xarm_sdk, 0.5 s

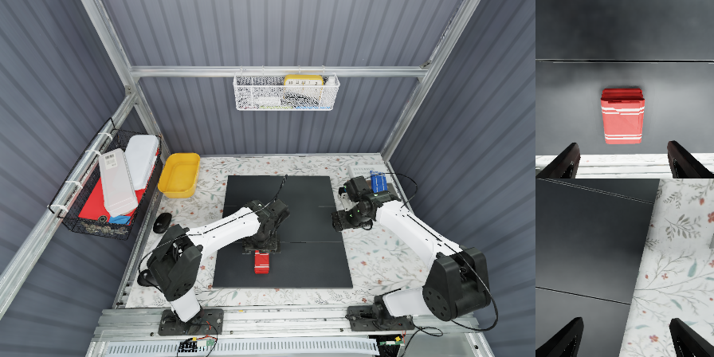R 288 -230 120, 25 4 -97, 17 -98 0, 77. L 202 79 90, 0 0 -100, 0 -100 0, 79. Camera -113 67 887, 63 -2 -78, -2 -100 1
right.set_servo_cartesian([287.8, -230.4, 120.2, 179.9, -14.9, 10.0])
right.set_gripper_position(735)
left.set_servo_cartesian([202.4, 78.9, 89.8, -180.0, 0.2, -0.2])
left.set_gripper_position(754)

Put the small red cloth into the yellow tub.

right.set_gripper_position(737)
left.set_servo_cartesian([188.2, 78.5, 36.5, -179.7, 0.4, -0.3])
left.set_gripper_position(757)
